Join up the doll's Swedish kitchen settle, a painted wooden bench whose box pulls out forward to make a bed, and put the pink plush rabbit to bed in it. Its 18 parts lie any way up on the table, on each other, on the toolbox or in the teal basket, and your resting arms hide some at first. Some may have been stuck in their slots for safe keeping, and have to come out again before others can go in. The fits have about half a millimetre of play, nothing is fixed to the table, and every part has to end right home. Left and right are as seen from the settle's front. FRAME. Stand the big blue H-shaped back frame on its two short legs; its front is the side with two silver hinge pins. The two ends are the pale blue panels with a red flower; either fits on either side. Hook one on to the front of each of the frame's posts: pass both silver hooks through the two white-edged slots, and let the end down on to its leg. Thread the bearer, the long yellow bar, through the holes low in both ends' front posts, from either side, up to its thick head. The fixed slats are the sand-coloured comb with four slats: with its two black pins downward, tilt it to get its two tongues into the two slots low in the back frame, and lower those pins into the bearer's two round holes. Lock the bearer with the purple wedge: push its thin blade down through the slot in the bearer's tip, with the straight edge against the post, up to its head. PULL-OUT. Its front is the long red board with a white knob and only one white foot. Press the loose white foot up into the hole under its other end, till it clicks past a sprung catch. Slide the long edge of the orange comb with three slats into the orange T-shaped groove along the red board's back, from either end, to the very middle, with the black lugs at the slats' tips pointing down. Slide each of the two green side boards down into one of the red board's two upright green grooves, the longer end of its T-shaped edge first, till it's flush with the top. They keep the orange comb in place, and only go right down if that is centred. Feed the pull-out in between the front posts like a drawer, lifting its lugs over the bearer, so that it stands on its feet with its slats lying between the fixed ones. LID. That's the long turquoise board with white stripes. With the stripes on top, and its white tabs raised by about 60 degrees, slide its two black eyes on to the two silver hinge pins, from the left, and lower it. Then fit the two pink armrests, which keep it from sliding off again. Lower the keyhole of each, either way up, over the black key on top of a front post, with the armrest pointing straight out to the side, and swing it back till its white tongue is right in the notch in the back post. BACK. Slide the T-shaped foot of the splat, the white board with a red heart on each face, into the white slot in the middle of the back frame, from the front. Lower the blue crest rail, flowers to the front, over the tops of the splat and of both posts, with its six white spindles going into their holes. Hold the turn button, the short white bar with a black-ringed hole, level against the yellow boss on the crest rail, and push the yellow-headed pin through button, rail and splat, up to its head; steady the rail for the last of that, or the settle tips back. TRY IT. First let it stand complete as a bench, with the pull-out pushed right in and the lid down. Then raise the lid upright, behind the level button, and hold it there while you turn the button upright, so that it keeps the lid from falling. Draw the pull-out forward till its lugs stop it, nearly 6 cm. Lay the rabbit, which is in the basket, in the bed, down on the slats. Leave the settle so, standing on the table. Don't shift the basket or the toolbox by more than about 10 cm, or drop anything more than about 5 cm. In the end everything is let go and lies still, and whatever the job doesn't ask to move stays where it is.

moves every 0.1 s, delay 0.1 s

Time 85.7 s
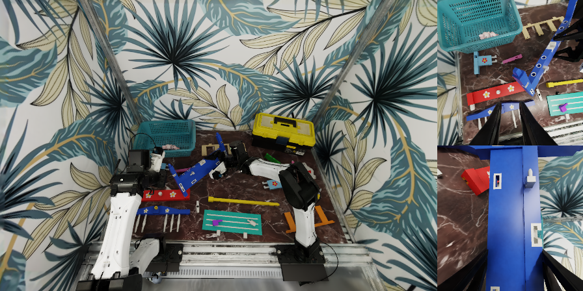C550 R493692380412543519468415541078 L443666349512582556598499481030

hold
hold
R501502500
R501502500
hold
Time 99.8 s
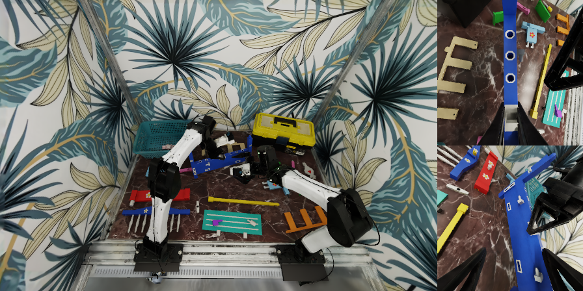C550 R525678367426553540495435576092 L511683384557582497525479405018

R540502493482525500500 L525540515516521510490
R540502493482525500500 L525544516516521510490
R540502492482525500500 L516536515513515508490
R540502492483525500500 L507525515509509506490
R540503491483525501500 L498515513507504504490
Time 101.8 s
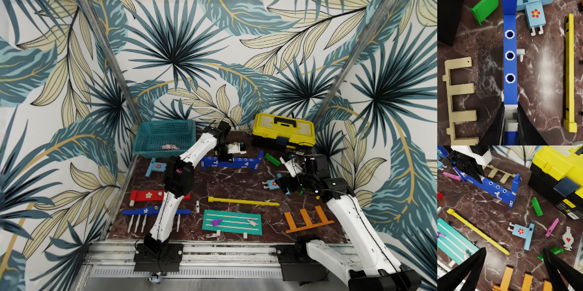C550 R578667349479579558589491545092 L522697389548588499498500400018

R527492492494518502500
R518493495496512501500
R515493497497510500500
R514492498498509500500
R515491498499510500500
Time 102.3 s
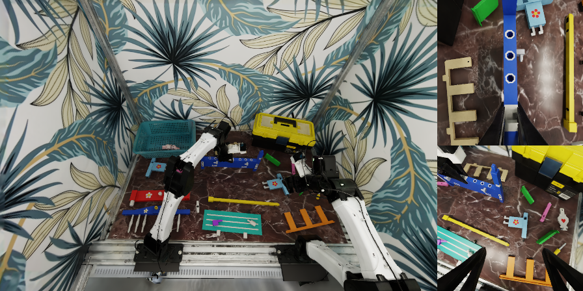C550 R585666346486582555596497529092 L522697389548588499498500400018

R515491499499509500500
R514491499499508500500
R515491499499508500500
R514491499499508500500
R510492500499506499500
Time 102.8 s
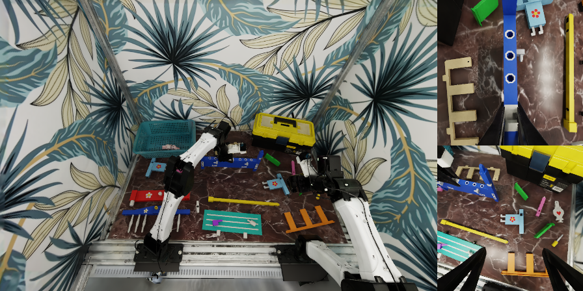C550 R589665344490583555598499519092 L522697389548588499498500400018

R507493501500504499500
R506494502
R505494503
R505494503
R505494503
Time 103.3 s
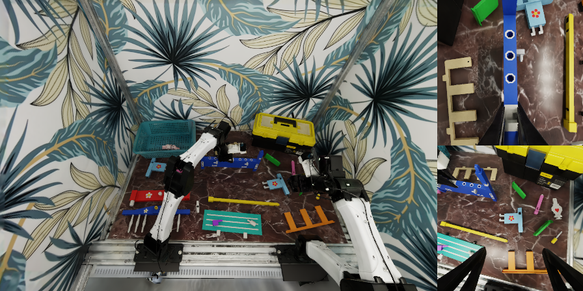C550 R590665344492584554599500516092 L522697389548588499498500400018

R504495503
R503498502
R502500501
hold
hold
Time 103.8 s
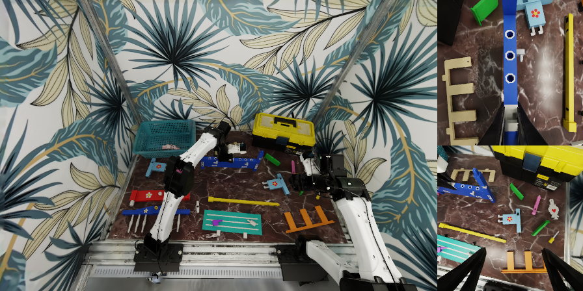C550 R591663344493583555599499514092 L522697389548588499498500400018

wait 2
L499502501
L498505501500499499490
L498507502
L498506503
L500501506503499497490
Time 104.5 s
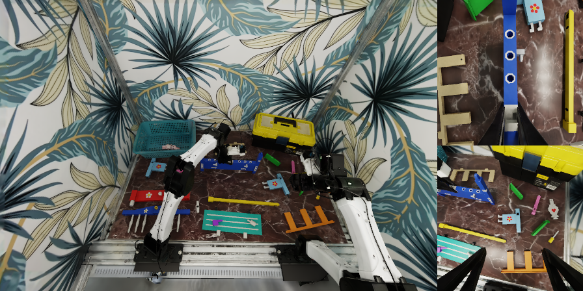C550 R591663344493583555599499514092 L521700387547588497498497400018

L499502506503500498490
L498502505503499499490
L498502505
L498503505
L497503505
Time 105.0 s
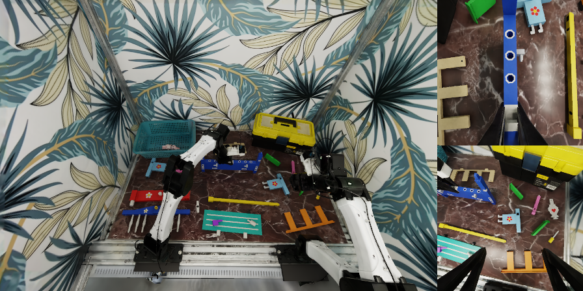C550 R591663344493583555599499514092 L522701388550586497498498400018

L497504504
L496505504
L496504503
L496504503
L495504503
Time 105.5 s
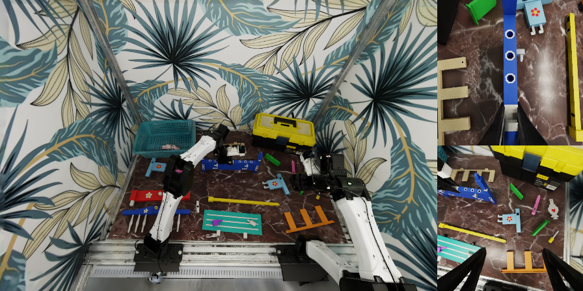C550 R591663344493583555599498514092 L522702388551586498498498400018

L495504503
L496504503
L496504503
L496504503
L496504503
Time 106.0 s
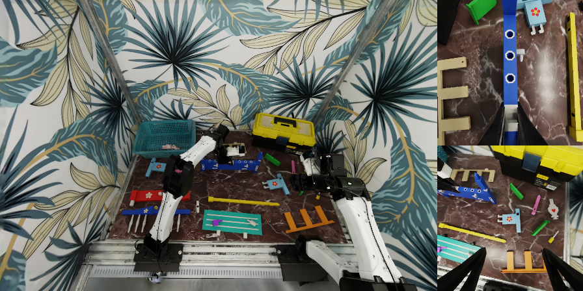C550 R591663344493583555599498514092 L522702388551586498498499400018

L496504503
L496504503
L497503503
L500500500500500500490
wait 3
R502515502499499499460
R504530503499499499460
R506544503498499498469
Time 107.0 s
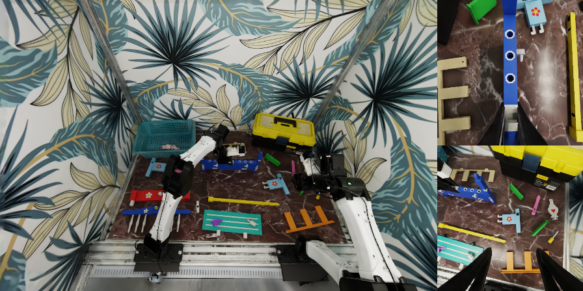C550 R592665345494584555599498514064 L522702388551586498498499400018

R504535502498499499489
R503530505501498499494
R504531508503498499500
R505543506501498499500
R503532504
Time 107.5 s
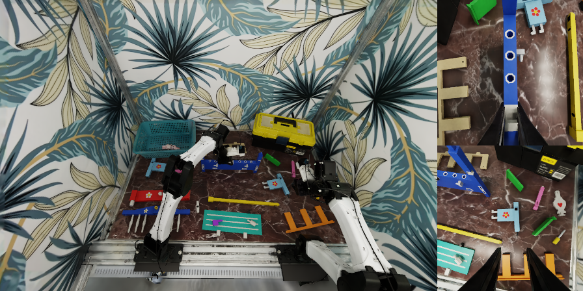C550 R594680345495586550599497515043 L522702388551586498498499400018

R503529507502498499500
R503533509502498499500
R504542506500499499500
R503535504499499499500
R503527506
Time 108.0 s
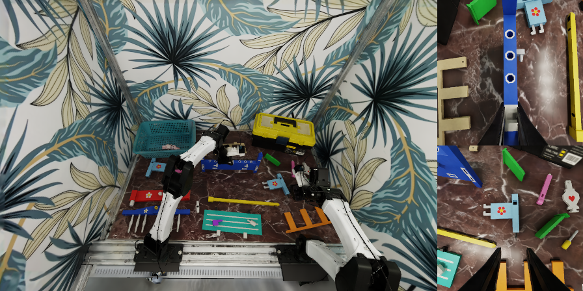C550 R596694345496588548599496516043 L522702388551586498498499400018

R503522507502499499500
R503524504
R502523502
R502519501500499499500
R501516501
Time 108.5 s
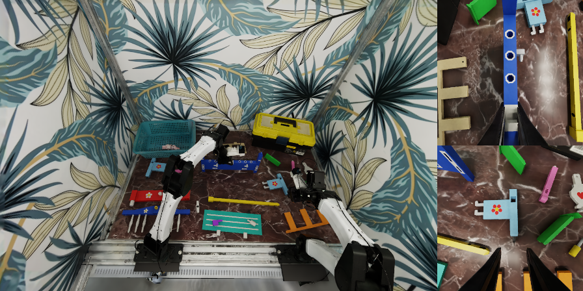C550 R597702347497588548599495516043 L522702388551586498498499400018

R500515500
R501516498
R501517497
R501517497
R500513497
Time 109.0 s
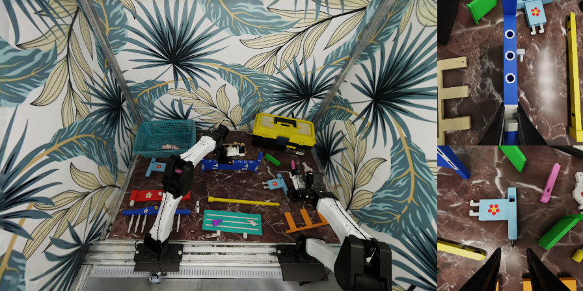C550 R598706348497587549598494517043 L522702388551586498498499400018

R499510497
R499508496
R498508495
R498509494
R498509494
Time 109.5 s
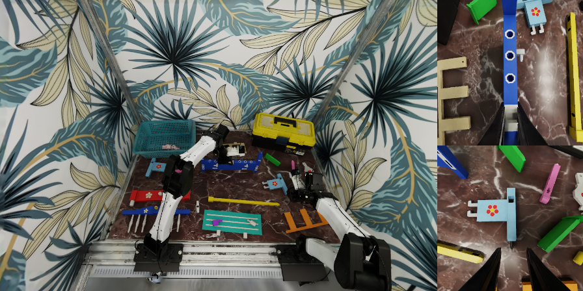C550 R598706349497587549598493517043 L522702388551586498498499400018

R498507495
R499504497
R499502499
hold
hold
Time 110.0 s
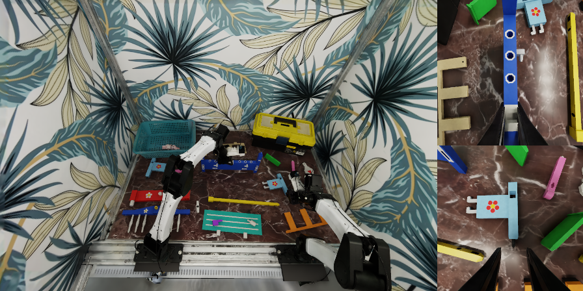C550 R598708347497588548598494517043 L522702388551586498498499400018

hold
R499508505500499500500
R498514510
R497518512
R498510511
R498506512503499499500
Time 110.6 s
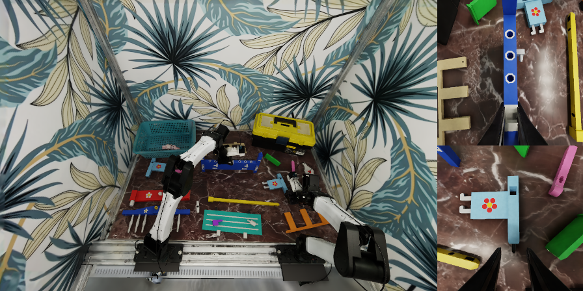C550 R598714349496589546598495518043 L522702388551586498498499400018

R498504512503499499500
R498507510
R499507509
R499506508
R499504507
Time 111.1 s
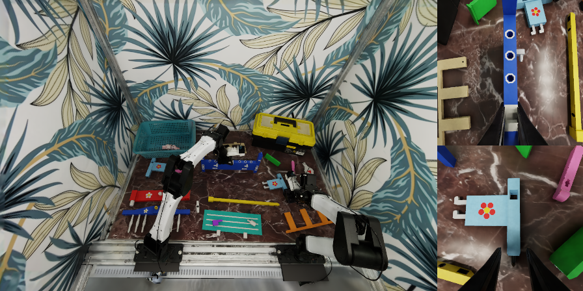C550 R598717352496588547598495519043 L522702388551586498498499400018

R499504506
R499505506
R499504504
R499502503
hold
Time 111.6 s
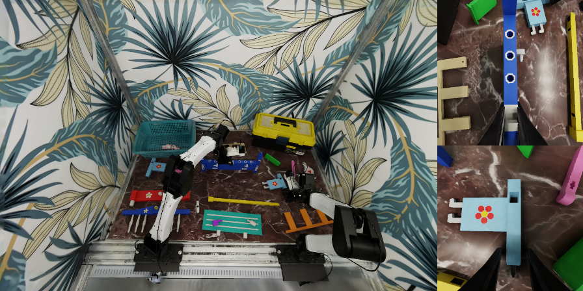C550 R597718354495588548598495519043 L522702388551586498498499400018

hold
hold
hold
R501501500500502499460
R501501500500502499460
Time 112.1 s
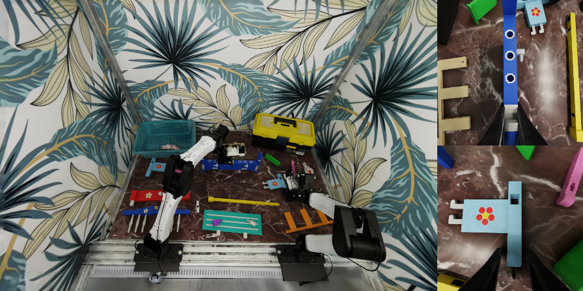C550 R597718354496588548598494519032 L522702388551586498498499400018

R501501500500501499480
R501500499500501500481
R501500499500500500481
R501500499500500500481
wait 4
R500492499
R500483499
R499474499
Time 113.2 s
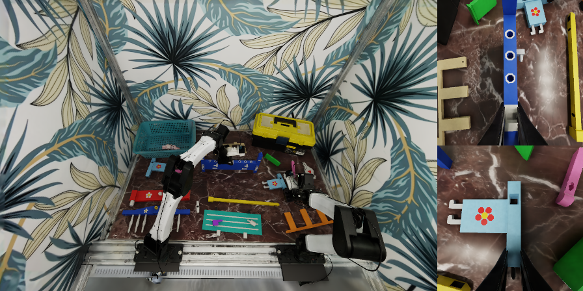C550 R597718354497588548598494518020 L522702388551586498498499400018

R500467502
R495467501497503505490
R490472495492506510490
R484478488488509515490
R480481484486510518490
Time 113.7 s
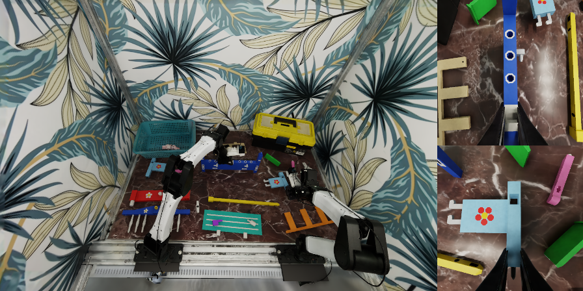C550 R597710352495590543599498515020 L522702388551586498498499400018

R478481483486511519490
R476479485486512520490
R476478487486513520490
R475478488486514520490
R475480489486514520490
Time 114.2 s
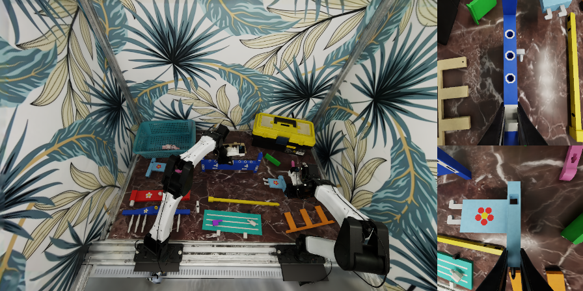C550 R591705347483594529598519497020 L522702388551586498498499400018

R475482490485515519490
R476482491484515519490
R476481493485515519490
R476481495485516519490
R476481496485516518490
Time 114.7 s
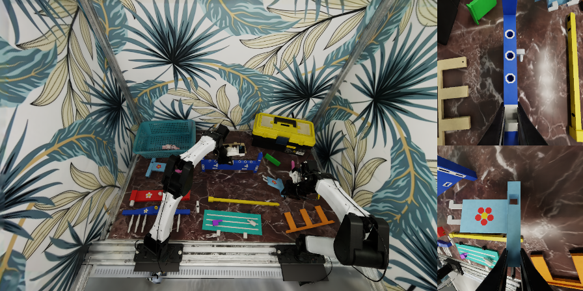C550 R585701344469593517590535474020 L522702388551586498498499400018

R476482497485516518490
R476481498485516518490
R477481498484517517490
R477480499484516517490
R477480500484516517490
